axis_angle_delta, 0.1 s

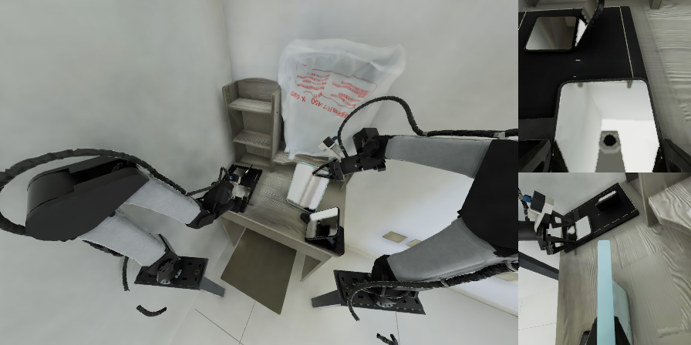R 324 -166 162, 16 82 -55, 81 -43 -40, 10. L 294 148 26, 76 -22 -61, -29 -96 -1, 90. Camera -75 4 564, 69 8 -72, 8 -100 -3

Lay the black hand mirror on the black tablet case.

right position: 0.6 0.3 -0.5; rotation: -0.40 -0.92 0.00 2.3; gripper: 0.0
left position: 0.2 0.6 -1.1; rotation: 0.59 0.05 0.80 1.4; gripper: 7.0
